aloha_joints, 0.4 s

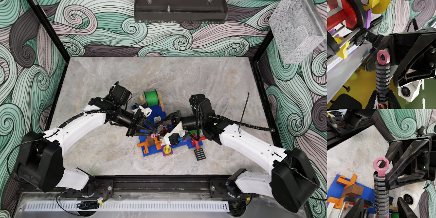R joints 37 77 43 -3 -50 -78, 198 4 197, -3 92 -38, 63 31 71, 46. L joints -26 86 57 -42 75 -45, 178 33 214, -36 -90 -25, 33 -37 87, 16. Camera -90 0 890, 48 -1 -88, 0 -100 1
[-0.446, 1.505, 0.986, -0.739, 1.311, -0.792, 0.17, 0.641, 1.338, 0.758, -0.057, -0.868, -1.368, 0.49]

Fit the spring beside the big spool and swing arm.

[-0.447, 1.506, 0.987, -0.741, 1.309, -0.792, 0.00, 0.637, 1.342, 0.770, -0.067, -0.872, -1.373, 0.01]
